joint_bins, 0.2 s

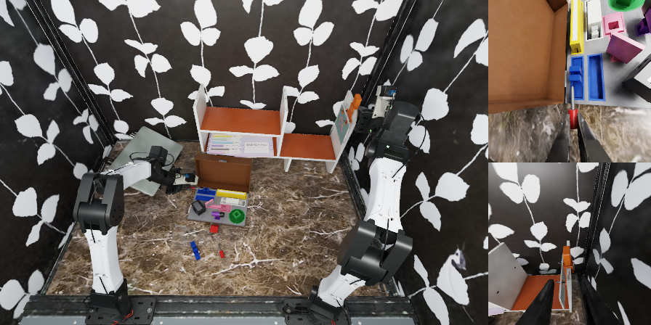R joints -24 95 98 -13 -20 -3, 492 -457 410, 98 -7 -16, -7 -100 -1, 39. L joints -6 123 85 -36 38 89, 441 151 40, 16 -65 -74, -96 8 -27, 12. Camera -131 -64 882, 65 -1 -76, 0 -100 2

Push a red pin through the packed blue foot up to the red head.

128 128 128 128 128 128 106 128 128 128 128 128 128 0
